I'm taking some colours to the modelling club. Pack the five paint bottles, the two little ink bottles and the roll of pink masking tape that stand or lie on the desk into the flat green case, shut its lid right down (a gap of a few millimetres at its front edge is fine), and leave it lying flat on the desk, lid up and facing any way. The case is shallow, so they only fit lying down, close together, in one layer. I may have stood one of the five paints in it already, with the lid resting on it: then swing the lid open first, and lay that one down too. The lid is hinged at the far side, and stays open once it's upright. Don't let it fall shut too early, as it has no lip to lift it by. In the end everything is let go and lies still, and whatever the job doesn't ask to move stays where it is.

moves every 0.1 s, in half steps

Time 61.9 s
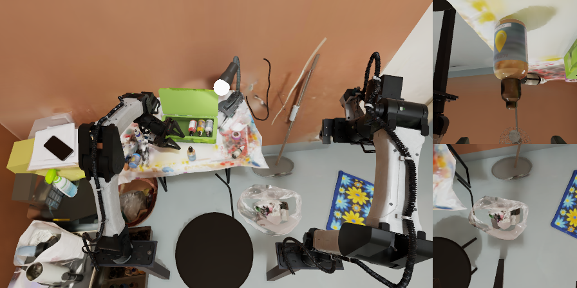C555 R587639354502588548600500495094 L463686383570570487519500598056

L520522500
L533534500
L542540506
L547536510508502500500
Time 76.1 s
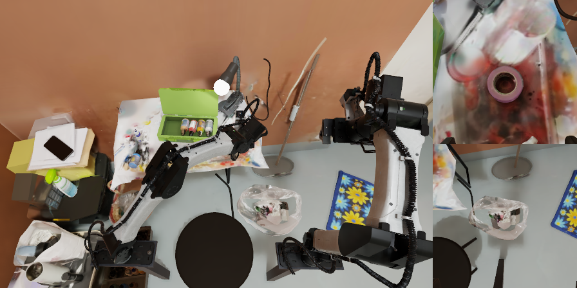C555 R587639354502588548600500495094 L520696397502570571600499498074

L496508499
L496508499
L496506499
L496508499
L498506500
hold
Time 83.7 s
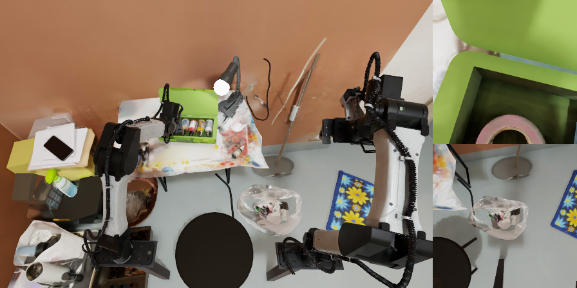C555 R587639354502588548600500495094 L444709424488574566598500518042

L501472527512500500490
L499468524512500500490
L500464522512500500490
L500462520512500500490
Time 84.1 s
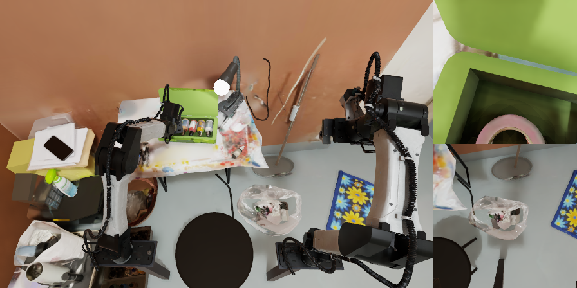C555 R587639354502588548600500495094 L445710425488574566598500518042

L498462520510500500490
L498464518510500500490
L498464518510500500490
L499466516510500500490
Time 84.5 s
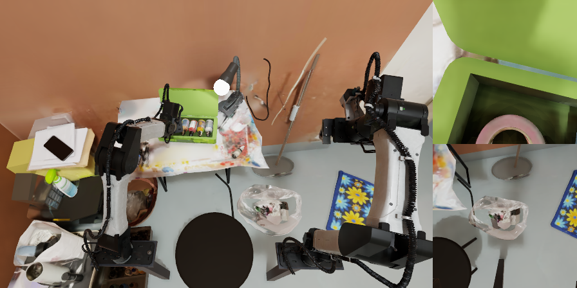C555 R587639354502588548600500495094 L444709426488573567598500518042

L499468514508500502490
L500474510506500501490
L499478506
L498486502
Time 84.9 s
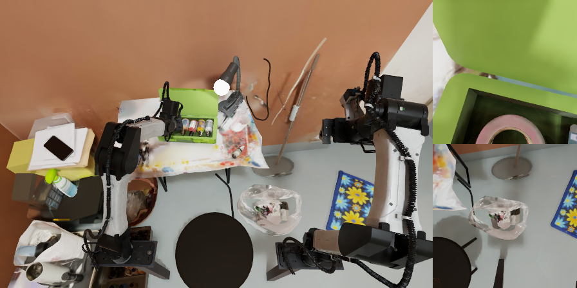C555 R587639354502588548600500495094 L445707427488571569598499517042

L496488499
L496490499
L496490499
L496490499
L498490500
L498490500
L498490500
L498490500
L498492500
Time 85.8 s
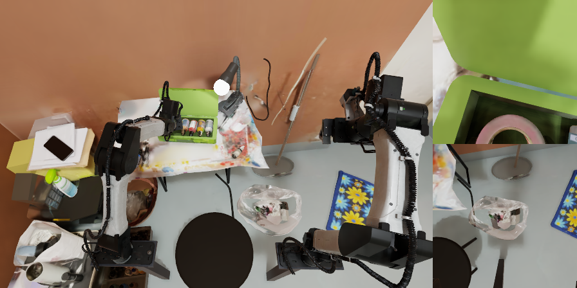C555 R587639354502588548600500495094 L445706428488571570598499518042

L498496498
hold
L498504498
L500506498
L500506498
L500506498
L498506498
L500506498
L498506498
L498506498
L495516503
L493528507
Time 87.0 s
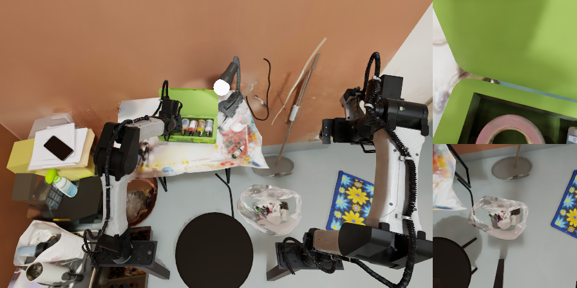C555 R587639354502588548600500495094 L444705428488570570598499518042

L492536511
L493544513500500500490
L500548512
L504554511
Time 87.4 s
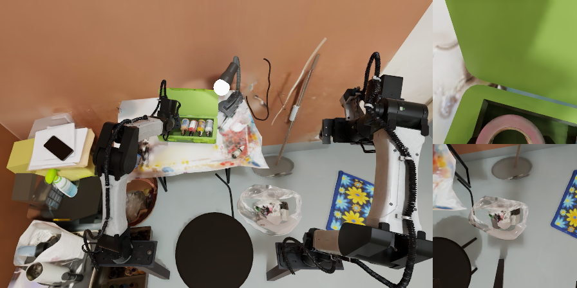C555 R587639354502588548600500495094 L443705429487570571598499519042

L505554507
L503552505
L507548504498502502514
L512548502496502501508
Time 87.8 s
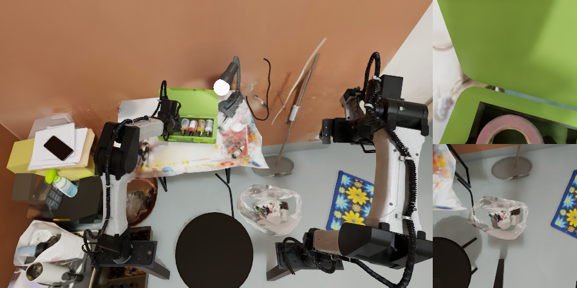C555 R587639354502588548600500495094 L443706429487569571598498519044

L510548502
L502550502
L503528496
L506506491
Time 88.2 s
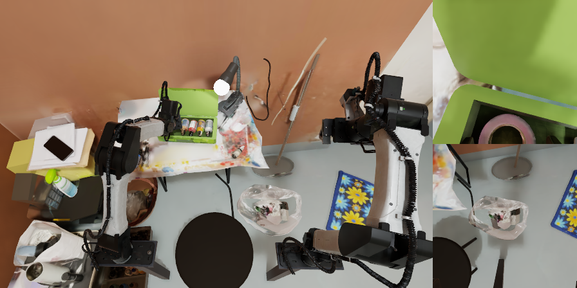C555 R587639354502588548600500495094 L443707429488569571598499518049

L505466476
L504432462
L489402433493504503500
L478384408493506503500
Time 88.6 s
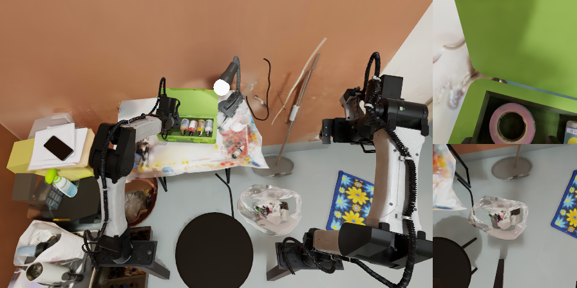C555 R587639354502588548600500495094 L443701426487570570598499518049

L468412396487508503500
L466454397482512507500
L461494398474514507500
L474520419474512505500
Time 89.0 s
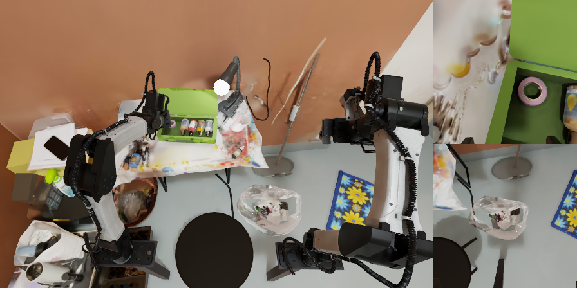C555 R587639354502588548600500495094 L436684412486571569599503516049

L475522420475516503500
L474516417477518502500
L464512405475520503500
L476506428480518500500
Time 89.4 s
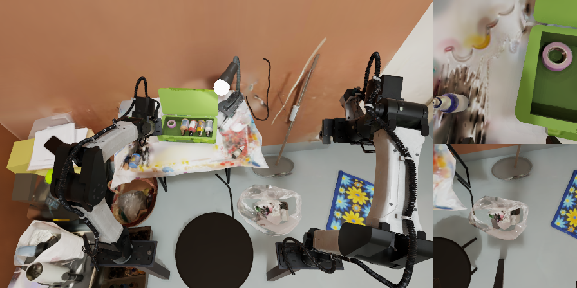C555 R587639354502588548600500495094 L429685402486576563599508512049

L477514430480520500500
L477530424475522501500
L466542407471524502500
L477532424477520502500
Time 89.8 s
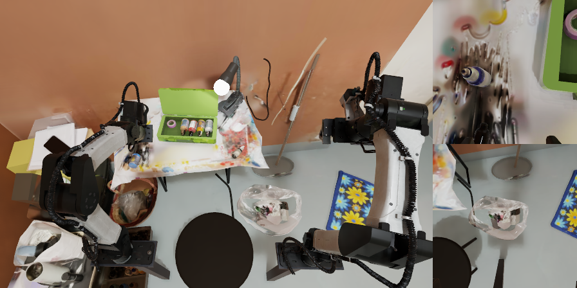C555 R587639354502588548600500495094 L421686393486581557599512506049

L481530433480522500500
L486534438480522498500
L482540437478520498500
L484538440480518498500
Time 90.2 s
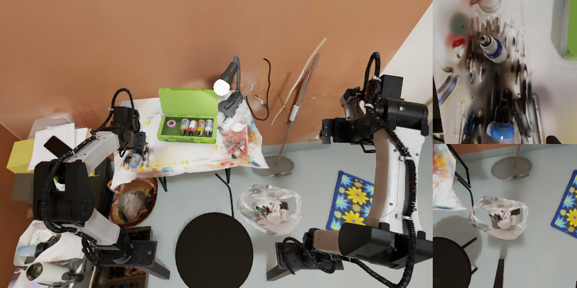C555 R587639354502588548600500495094 L415689386487584552599515500049

L494530450482518496500
L501526455485518495500
L504524462487516495500
L506526462487514493500
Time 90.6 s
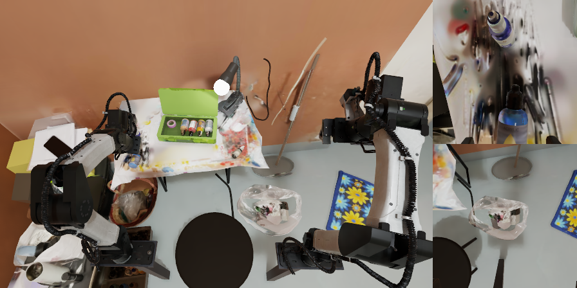C555 R587639354502588548600500495094 L412691383488586549598517495049

L508526463487512493500
L507524465489510494500
L507522465489510494500
L509520467489510494500
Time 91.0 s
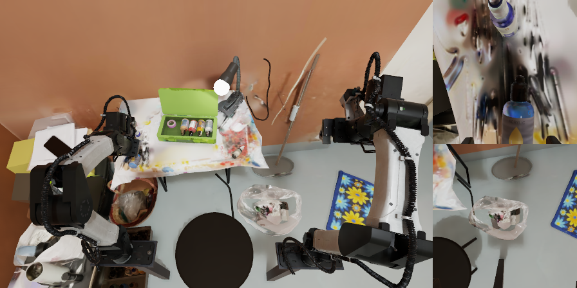C555 R587639354502588548600500495094 L410693381488588547598518493049

L512518470491508492500
L516516473491508492500
L517516475492508490500
L517514477494506491500
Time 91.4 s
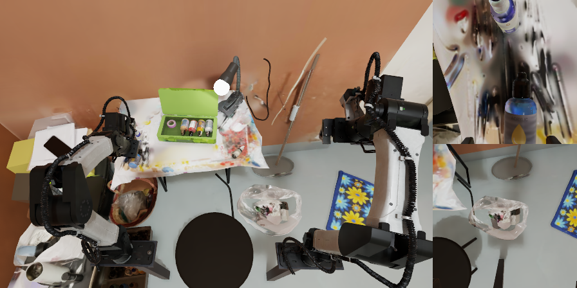C555 R587639354502588548600500495094 L409693380488588546598518491049

L517514477494506491500
L517514477494506491500
L516510481493506493500
L511506488495504495500
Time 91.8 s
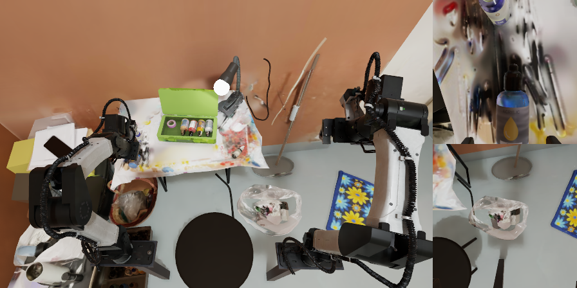C555 R587639354502588548600500495094 L411695378491589545598515489049

L506504493
L503502496
hold
hold
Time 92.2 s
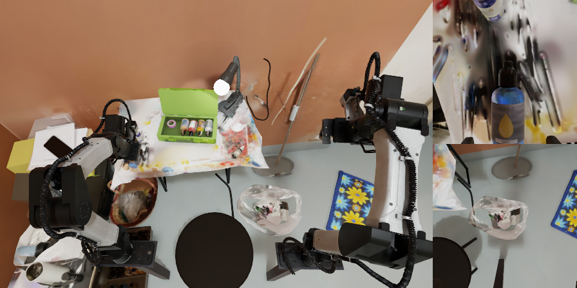C555 R587639354502588548600500495094 L412695377493590543598513488049

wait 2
L497512516
L496524530
L496538550
L494552570
L494554580
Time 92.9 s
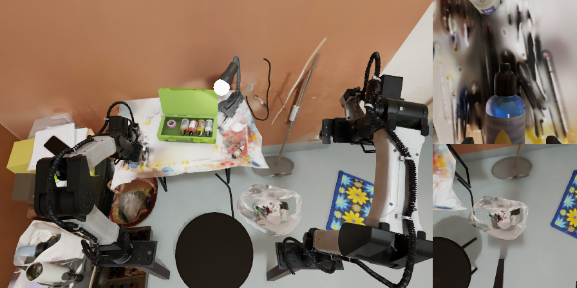C555 R587639354502588548600500495094 L412702379493592539598513487049

L493544586512502500500
L493538574514502501500
L496540562514502501500
L496536552512500500500
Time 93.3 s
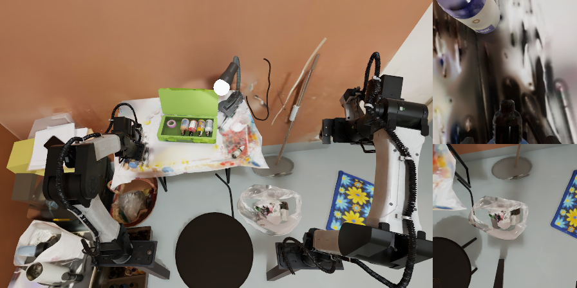C555 R587639354502588548600500495094 L411709385493591540598513487049

L498534542510500500500
L498528532508500502500
L499522524506500501500
L498518518
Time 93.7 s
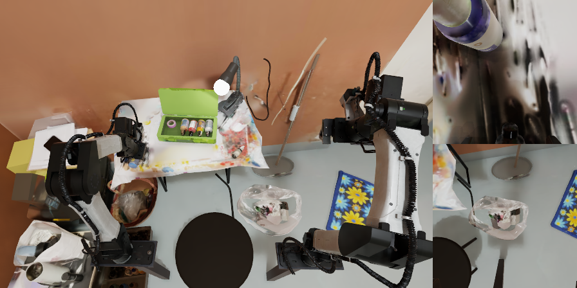C555 R587639354502588548600500495094 L411711388493590543598514487049

L499520514
L500522512500500500493
L500522512500500500493
L500518510500500500486
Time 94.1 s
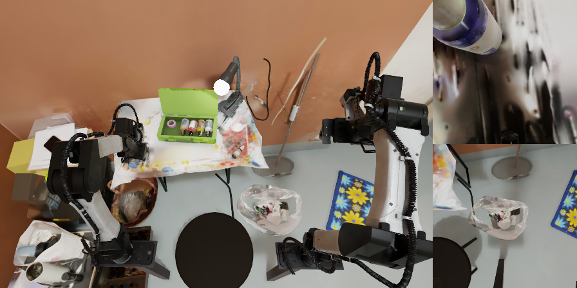C555 R587639354502588548600500495094 L411712389493590543598514487043

L500508508502500500486
L499508504500500500486
L498506500498500502486
L498506500498500502486
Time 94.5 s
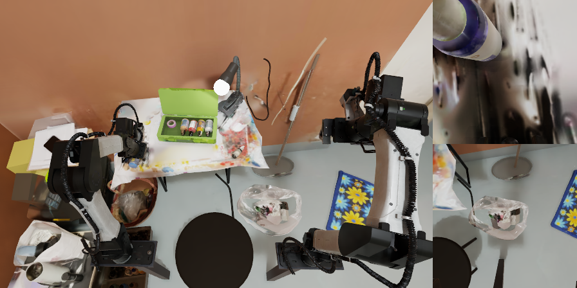C555 R587639354502588548600500495094 L411712390494589545598514487030

L498506500498500500486
L498506500
L498506500
L500486498
L501466496
L509428494502498500490
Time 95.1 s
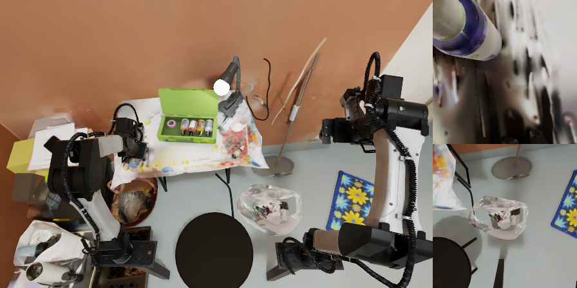C555 R587639354502588548600500495094 L411712390494590544598513487030

L516390489506498499490
L540356504517496495490
L563330519528496491490
L553364521524494493490
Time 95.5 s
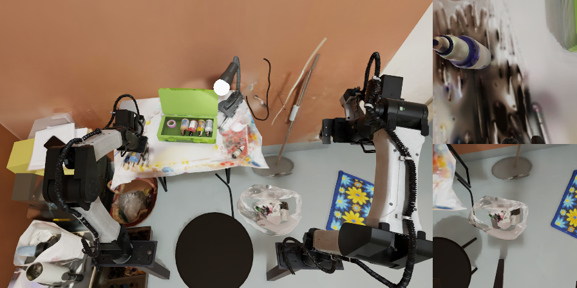C555 R587639354502588548600500495094 L415701390496588546598512486030

L550400524520492492490
L545426530514490491490
L552428543516488491490
L559436561518490491490
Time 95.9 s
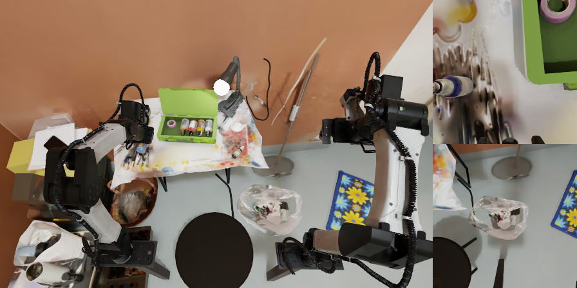C555 R587639354502588548600500495094 L424691396499585553599509486030

L558454567518490491490
L551468570516488491490
L548472577516488491490
L550464588522488490490
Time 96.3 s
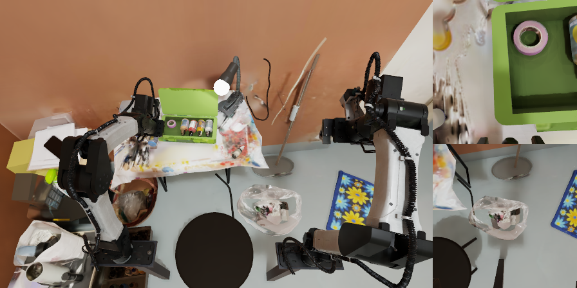C555 R587639354502588548600500495094 L435692406502583555599506487030

L551458592524490491490
L549462592524490491490
L548466593522490490490
L547470591522490490490
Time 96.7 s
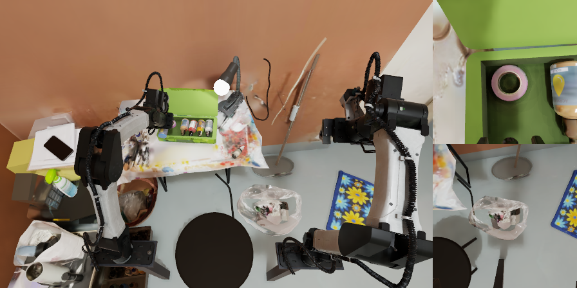C555 R587639354502588548600500495094 L443694419505580559599503488030

L531466568520490492490
L525472556518492493490
L522476551518492493490
L523478556520492494490
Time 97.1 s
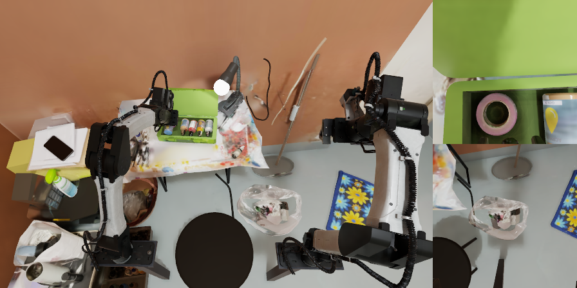C555 R587639354502588548600500495094 L446698426506579561599501490030

L523478548517492495490
L518476534515494495490
L512470529517494495490
L509468526517494495490
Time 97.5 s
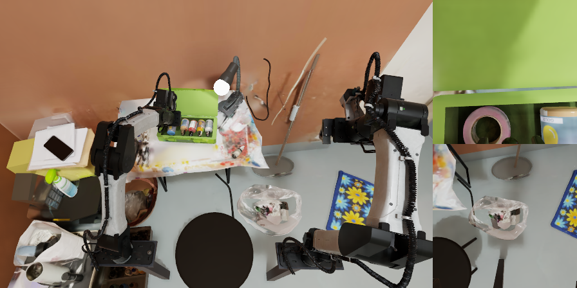C555 R587639354502588548600500495094 L448701428506578562599500490030

L508472522515494497490
L507480516513494498490
L506486511511494498490
L506490509511494498490
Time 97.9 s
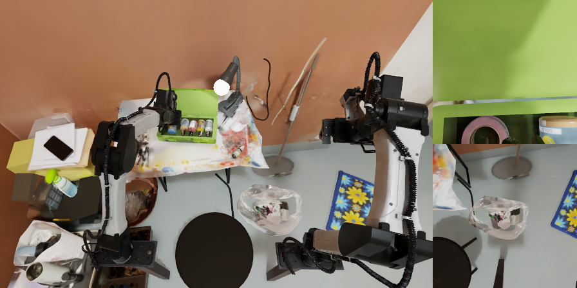C555 R587639354502588548600500495094 L449701430507576564599500490030

L505494507509494498490
L503492505506494499490
L503488505506494499490
L504484503506494499490
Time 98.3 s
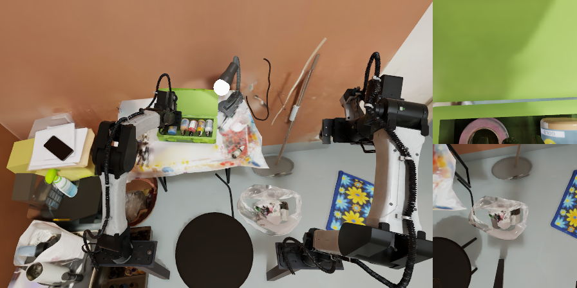C555 R587639354502588548600500495094 L449703430507576564599500490030

L503480505509494498490
L503480505509494498490
L504480503506494499490
L503478505506496499490
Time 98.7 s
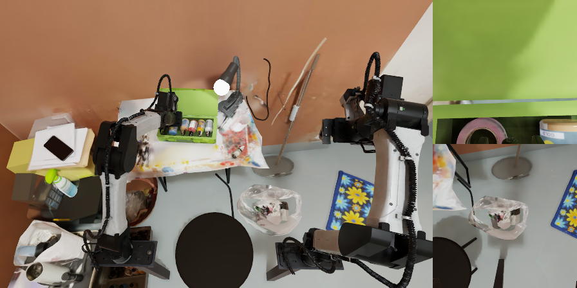C555 R587639354502588548600500495094 L449703430506576565600500492030

L501478504506496499490
L499480504
L497482504
L498484502
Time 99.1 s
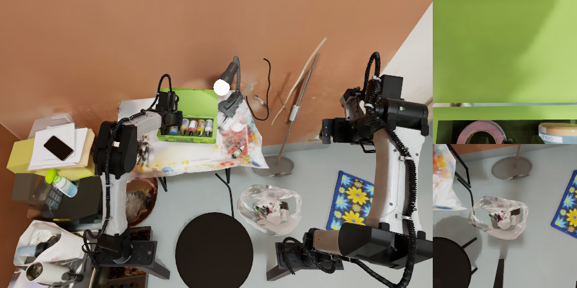C555 R587639354502588548600500495094 L449703431505575566600500493030

L500484500
L500484500
L500486500
L500486500
L500486500
L500490500
hold
